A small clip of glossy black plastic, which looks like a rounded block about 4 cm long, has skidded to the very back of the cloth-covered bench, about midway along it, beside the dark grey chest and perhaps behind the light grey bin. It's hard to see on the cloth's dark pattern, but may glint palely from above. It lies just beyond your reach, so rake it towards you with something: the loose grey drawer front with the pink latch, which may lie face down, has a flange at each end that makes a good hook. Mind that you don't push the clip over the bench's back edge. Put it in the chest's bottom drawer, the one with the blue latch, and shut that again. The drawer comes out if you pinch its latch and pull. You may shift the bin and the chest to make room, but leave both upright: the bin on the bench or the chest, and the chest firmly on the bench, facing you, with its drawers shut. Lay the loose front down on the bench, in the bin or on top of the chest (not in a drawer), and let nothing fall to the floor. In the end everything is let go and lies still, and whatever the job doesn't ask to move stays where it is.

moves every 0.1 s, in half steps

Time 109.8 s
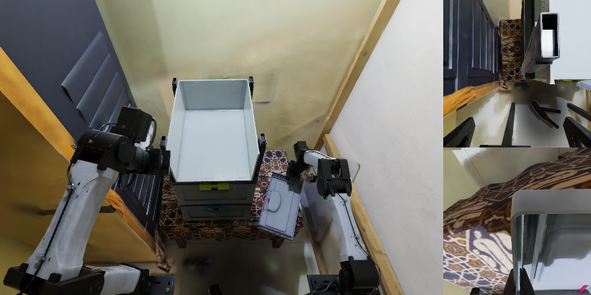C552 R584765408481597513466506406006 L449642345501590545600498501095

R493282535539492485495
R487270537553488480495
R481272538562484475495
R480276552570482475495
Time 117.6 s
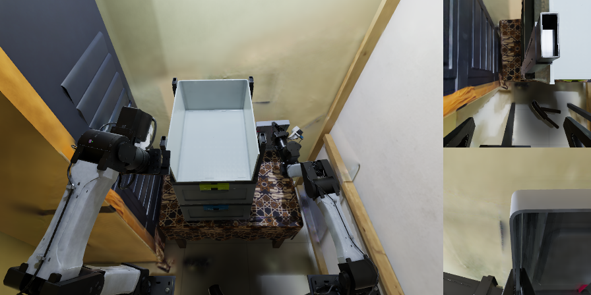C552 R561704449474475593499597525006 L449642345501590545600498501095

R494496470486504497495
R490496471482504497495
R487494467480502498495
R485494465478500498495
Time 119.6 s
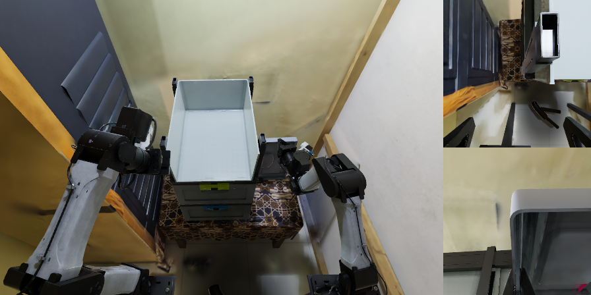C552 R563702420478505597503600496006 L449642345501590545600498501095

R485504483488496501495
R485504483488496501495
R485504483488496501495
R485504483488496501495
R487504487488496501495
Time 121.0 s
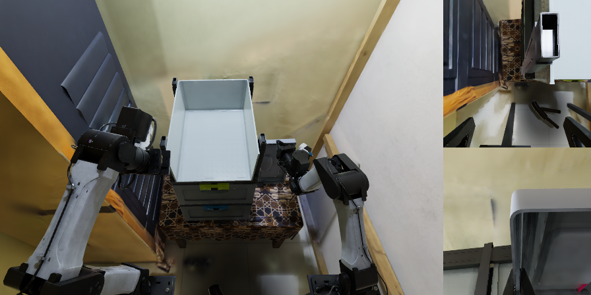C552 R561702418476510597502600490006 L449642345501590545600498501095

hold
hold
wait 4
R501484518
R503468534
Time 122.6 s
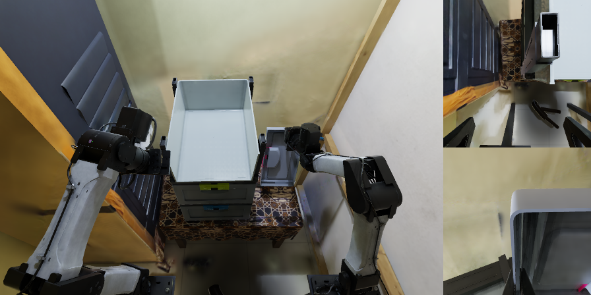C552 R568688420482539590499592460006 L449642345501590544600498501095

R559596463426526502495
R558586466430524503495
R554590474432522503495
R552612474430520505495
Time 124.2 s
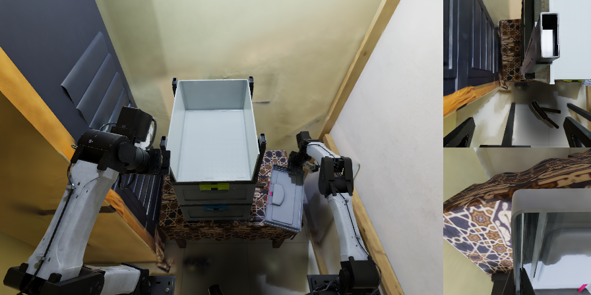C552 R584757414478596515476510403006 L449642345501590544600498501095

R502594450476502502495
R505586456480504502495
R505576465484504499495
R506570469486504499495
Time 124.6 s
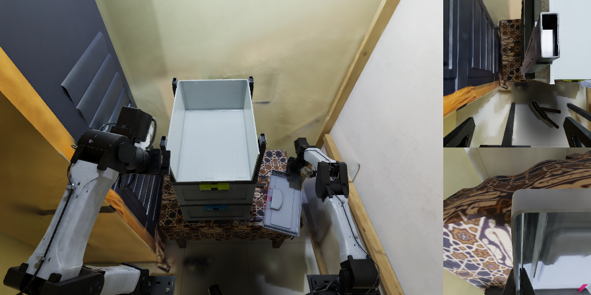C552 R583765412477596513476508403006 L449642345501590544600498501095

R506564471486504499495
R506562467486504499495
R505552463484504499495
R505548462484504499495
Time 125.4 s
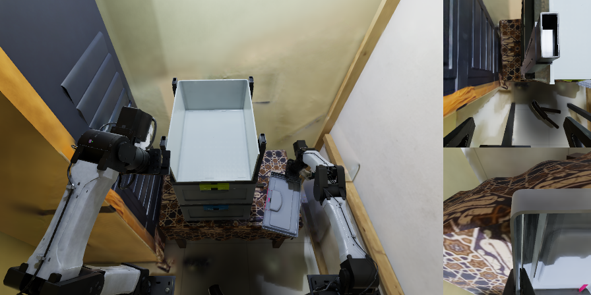C552 R583770412477597513475507403006 L449642345501590544600498501095

R506536469488502499495
R506534471490502499495
R507522481492500499495
R507512489
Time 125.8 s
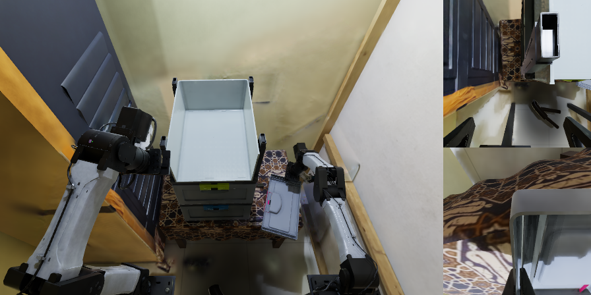C552 R583773410475596509473503404006 L449642345501590544600498501095

R505510492
R505508492498498494495
R505508492498498494495
R505508492498498494495
R505508492
R505506492
R506506494
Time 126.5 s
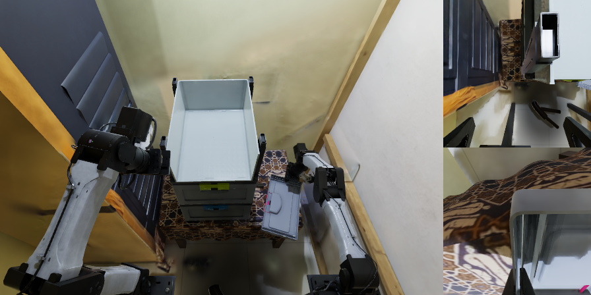C552 R583774409475596509473502404006 L449642345501590544600498501095

R506504496
R508504495
R508504495
R508504495
R508504495
R508504495
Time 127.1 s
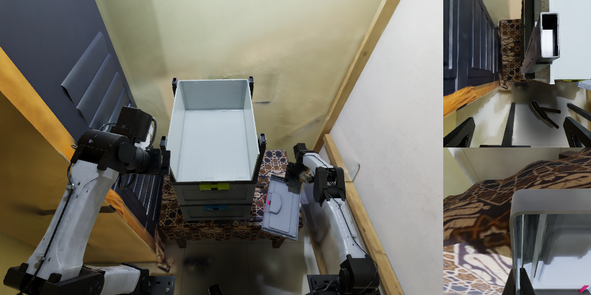C552 R583774409475596509473502404006 L449642345501590544600498501095

R508504495
R506504496
R506504496
R506504496
R510498495500498496533
R510492495500498496533
R510458497500500500523
R505432488
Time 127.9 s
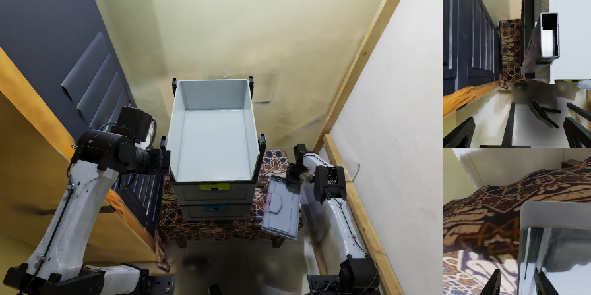C552 R586775408480598509475504403038 L449642345501590544600498501095

R504390478500500504500
R503346484510498505500
R474322468534486497500
R447314468562474491500
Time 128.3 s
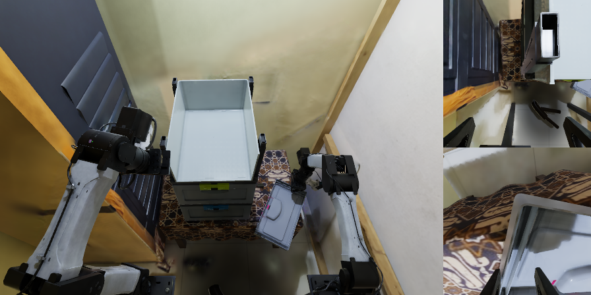C552 R588764389486599501479498402038 L449642345501590544600498501095

R422330452577466488495
R397352460587458487495
R381370469596458491494
R375374471598464495500
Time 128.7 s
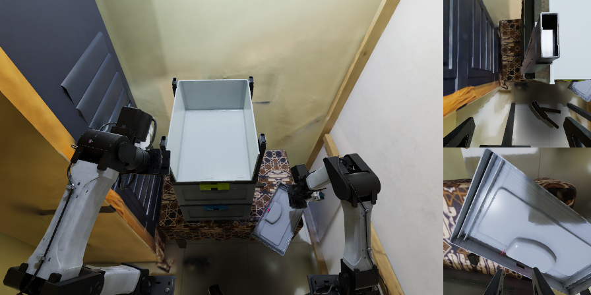C552 R577751363496597522505522403032 L449642345501590544600498501095

R358378477599472505500
R340382484599478515500
R322390485596488529500
R314396480593494539500
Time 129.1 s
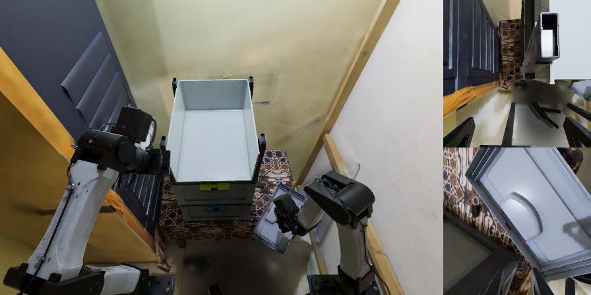C552 R557744346494584554529553420031 L449642345501590544600498501095

R307398472590500545500
R308408458582502550500
R309426462576506552500
R310438474572508553500
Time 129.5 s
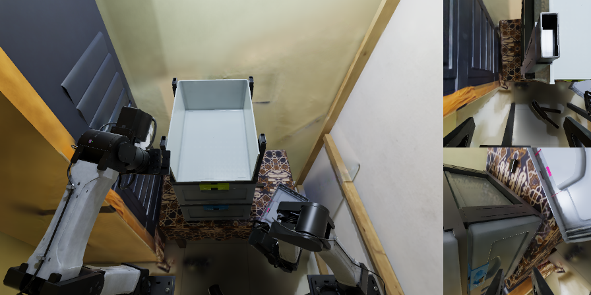C552 R530740335480557579532581450031 L449642345501590544600498501095

R308460507566510553500
R315474522560510552500
R336482532549508544500
R354484533543504537500
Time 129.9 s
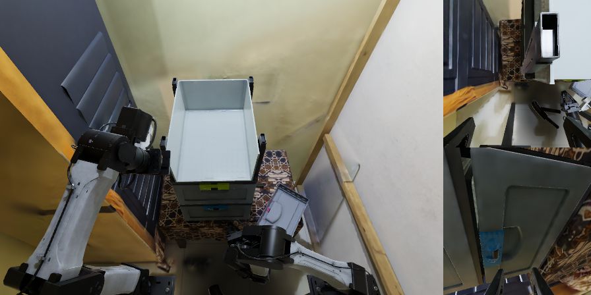C552 R505745338476527593517596476031 L449642345501590544600498501095

R388472535532498528500
R412466533522494522500
R434462529513492517500
R440462529509490517500
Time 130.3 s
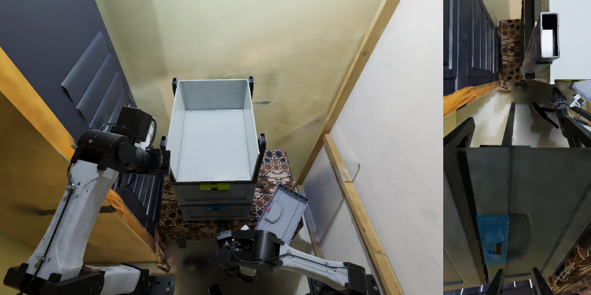C552 R496746342477515596512598487031 L449642345501590544600498501095

R450466524505490516500
R459472517503490516500
R461472509501488516500
R458472507501488516500
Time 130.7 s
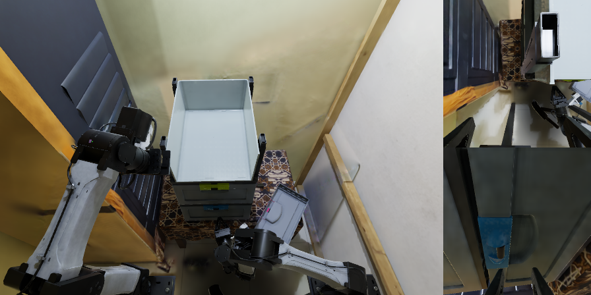C552 R495745344478514597513599489031 L449642345501590544600498501095

R458472507501488516500
R458472507501488516500
R462474505501488516500
R470480502499490512500
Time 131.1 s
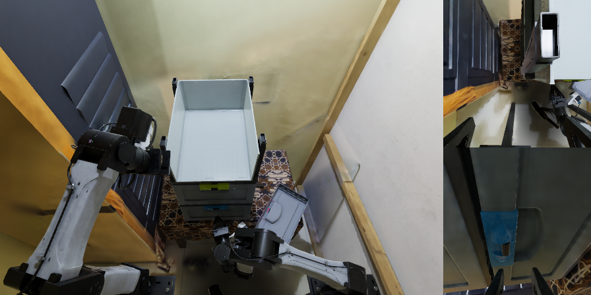C552 R492744345475512596509599489031 L449642345501590544600498501095

R478486502499492508500
R484488501498494506500
R488486501
R492486501
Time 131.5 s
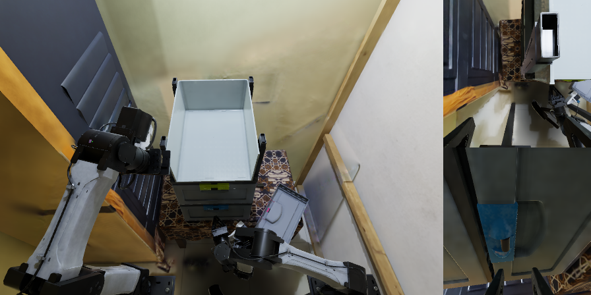C552 R490744345472513595508599489031 L449642345501590544600498501095

R494486500
R496488502
R500494500
hold
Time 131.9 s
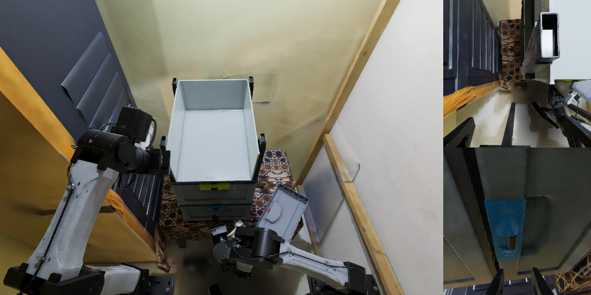C552 R489742345471512595505599489031 L449642345501590544600498501095

R504504500
R504506500
R504504500
R504504500
R504504500
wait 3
R503500514
R502498528502498498500
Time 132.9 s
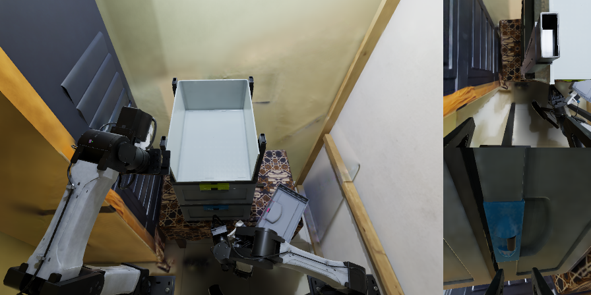C552 R490742346472512595506599489031 L449642345501590544600498501095

R503496536502496500500
R499494534502494500500
R491494519502492500500
R486492505502492500500
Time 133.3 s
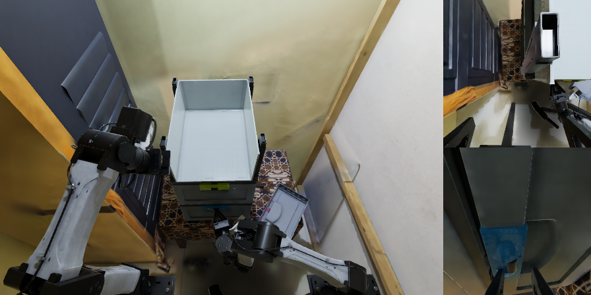C552 R492742351472513595506599488031 L449642345501590544600498501095

R484492497502492500500
R486492497502494502500
R488492499
R490492499
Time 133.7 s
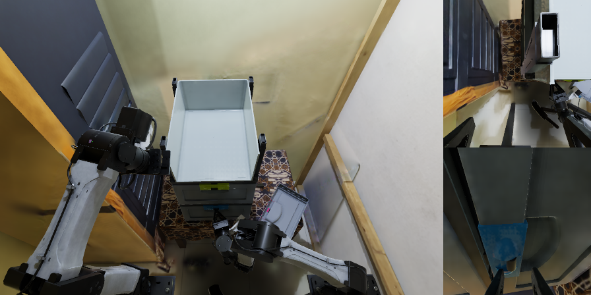C552 R491742351471513595507599488031 L449642345501590544600498501095

R490492499
R492492499
R494494500
R496496500
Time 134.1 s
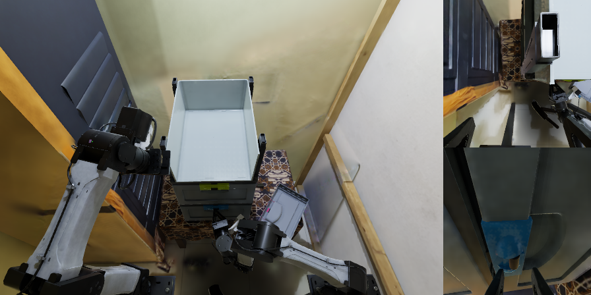C552 R490742351470512594506599489031 L449642345501590544600498501095

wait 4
R506500506500502500500
R511500513500504500500
R515500519500506500500
R520500525500508500500
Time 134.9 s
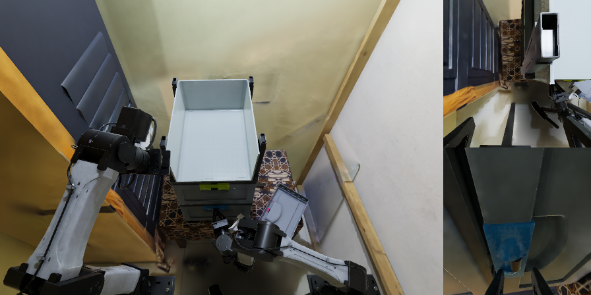C552 R490741352470512595506599489031 L449642345501590544600498501095

R516500521500506500500
R511500513
R507500508500502500470
R504500506500502500470
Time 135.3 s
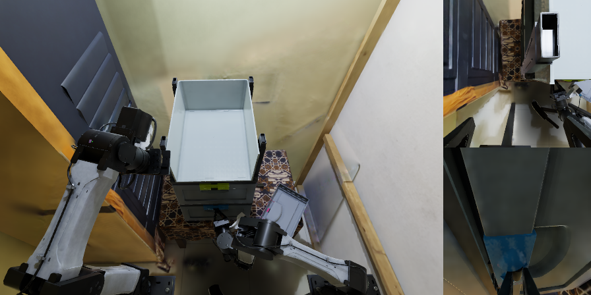C552 R492741353471512595506599489012 L449642345501590544600498501095

R506500506500502498488
R506500506500502498490
R506502506500502498490
R506502506500502498490
R506502504
R504500504
R504500504
R504502504
R504502504
R504500504
R504502504
R504502504
R504502504
R504500504
R504502504
R504502504
R504502504
R504500480
R505500456
R505500427
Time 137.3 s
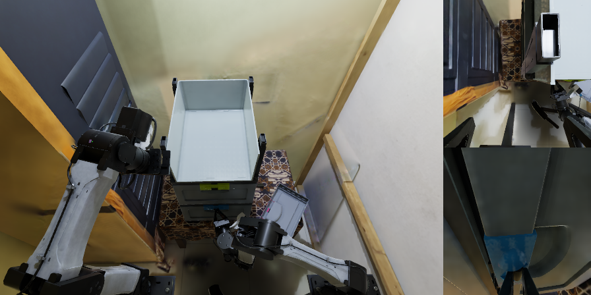C552 R492741353471512595506599489011 L449642345501590544600498501095

R504500399
R505498383502506502490
R505498377502506502490
R507498381504506502490
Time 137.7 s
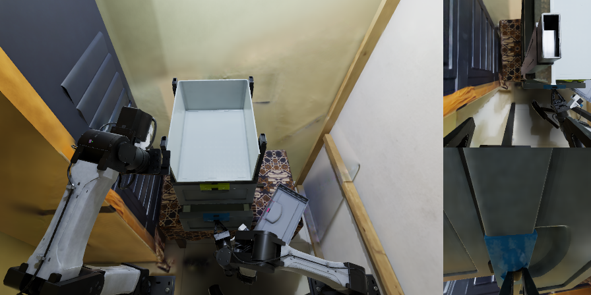C552 R492741339471513595507599489011 L449642345501590544600498501095

R507498381504506502490
R507496381504506502490
R505496379506504504490
R505496381506504504490
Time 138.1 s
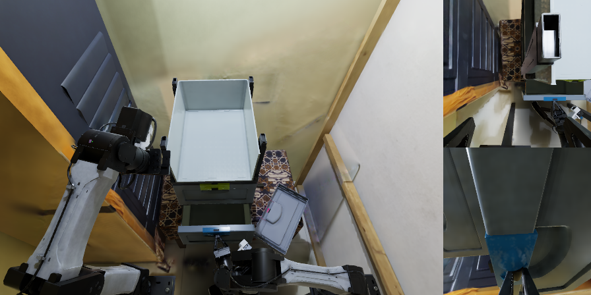C552 R493741324472511595507599491011 L449642345501590544600498501095

R505494383506504506490
R505494401506502506490
R504494417504502506490
R502492444504502506490
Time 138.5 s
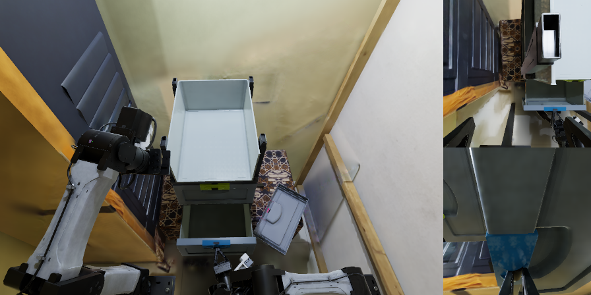C552 R493741313472509596508599493011 L449642345501590544600498501095

R503492460502504506490
R502492468503502508490
R502492470503502508490
R502492470503502508490
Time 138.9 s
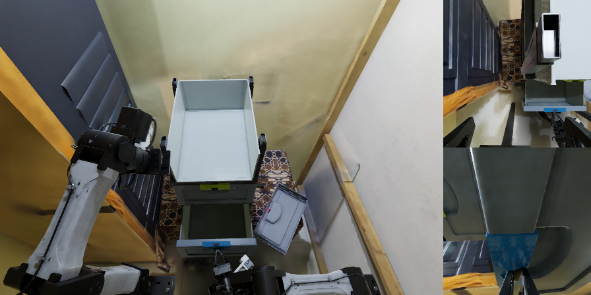C552 R493741312472509596508599493011 L449642345501590544600498501095

R502492470503502508490
R502492474503502508490
R501492482502502506490
R502492494500502506490
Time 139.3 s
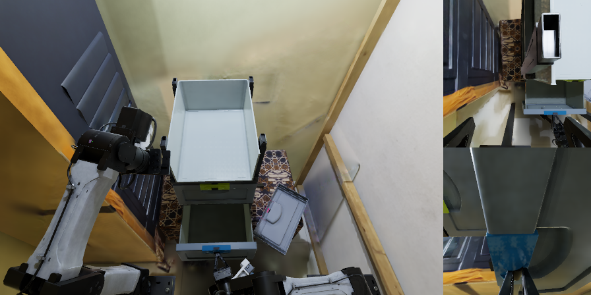C552 R493741308471508595508599494011 L449642345501590544600498501095

R502494500500504506490
R500494500500504506490
R500494500500504506490
R500494502500504506490
R500494502500502506490
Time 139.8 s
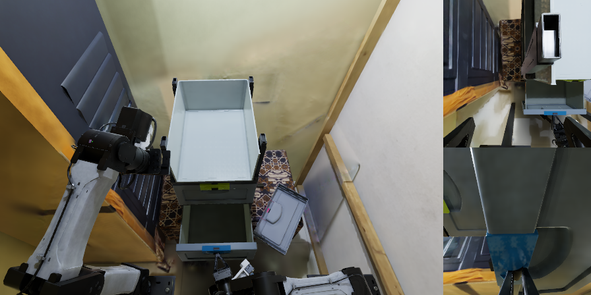C552 R493741308472508596508600494011 L449642345501590544600498501095

R500494502500502506490
R500494502500502506490
R500494502500502506490
R500494502500502506490
R500494502
R500494502
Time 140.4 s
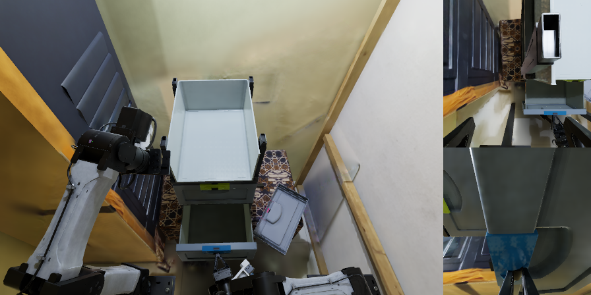C552 R493741308472508596508600494011 L449642345501590544600498501095

R500494502
R500494502
R500494502
R500494502500502504518
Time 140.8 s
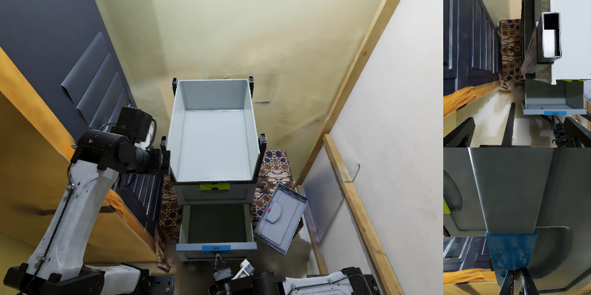C552 R493741308472507596506600494012 L449642345501590544600498501095

R500496502500502504518
R500498500500500502515
R496510500499494490500
R496512500499494490500
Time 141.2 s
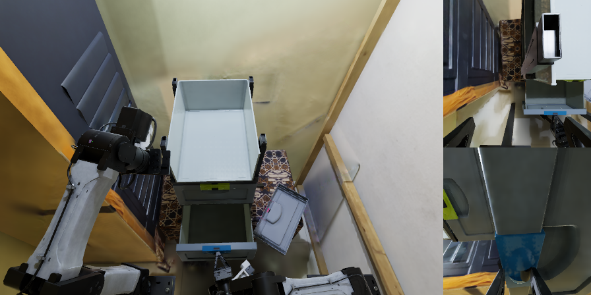C552 R493739308475505597501600495029 L449642345501590544600498501095

R496512500499494490500
R505498482499492486500
R513486465499490482500
R528444476497480466500
R532410494494472452500
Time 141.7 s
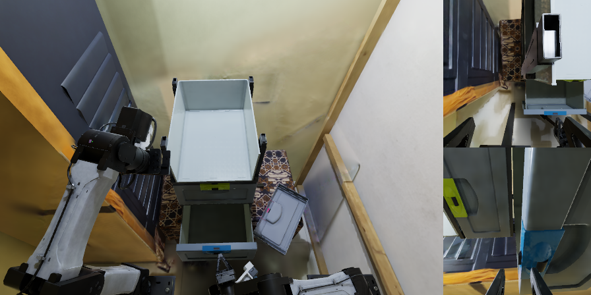C552 R497730305473505596504600495029 L449642345501590544600498501095

R545416539485460435500
R551444568476450418500
R561486586467442410500
R566518577459432407500
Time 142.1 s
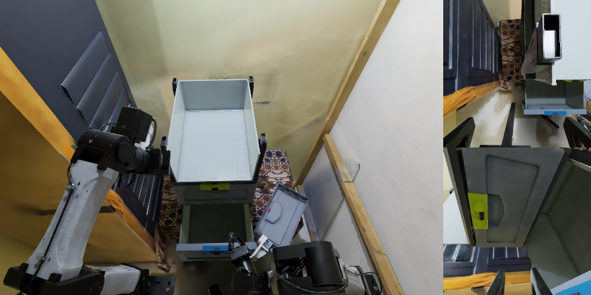C552 R509709319466519592526596490029 L449642345501590544600498501095

R578560550451422407508
R588590529443414410508
R603618510435410415512
R614632497430408417507
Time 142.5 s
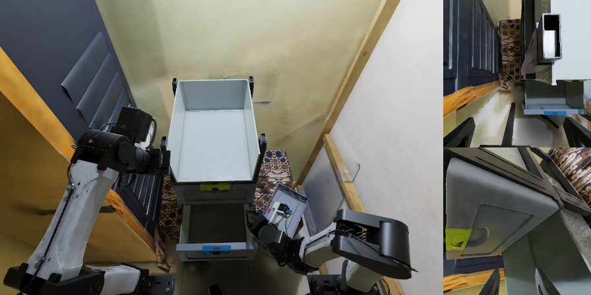C552 R527708336458547578557580483041 L449642345501590544600498501095

R628638490428404425508
R637638482427400431505
R635634484433394443500
R618618491441390458500
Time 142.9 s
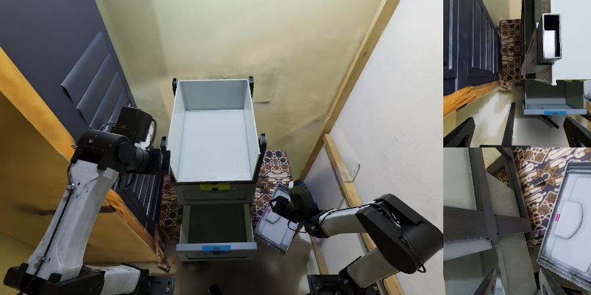C552 R556720351464576554585551485047 L449642345501590544600498501095

R580614500454384471500
R546608501464380481500
R506596506477378490500
R485586513486382497500
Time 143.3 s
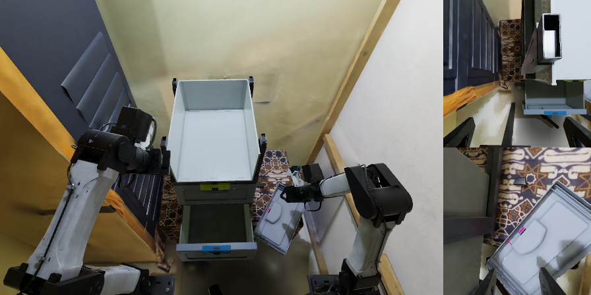C552 R570733368463588531592530524047 L449642345501590544600498501095

R473580518492390503500
R473580520494396504500
R467582519496402504500
R463582519498404506500
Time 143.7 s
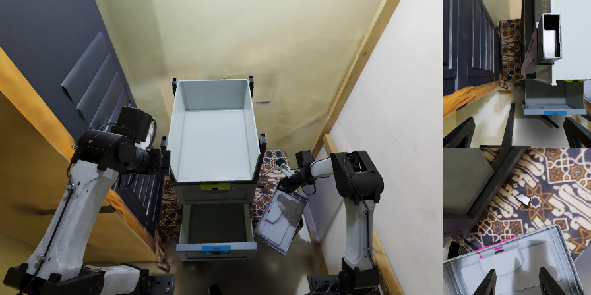C552 R569743386461589522572515567047 L449642345501590544600498501095

R459582517500408506500
R455584515501410508500
R453584510501414508500
R450584506499416508500
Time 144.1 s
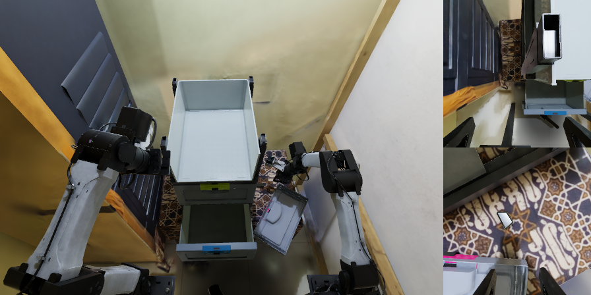C552 R567752405461589522540495592047 L449642345501590544600498501095

R454574481493432511500
R455566461485444513500
R461552431473462516500
R462544423469476518500
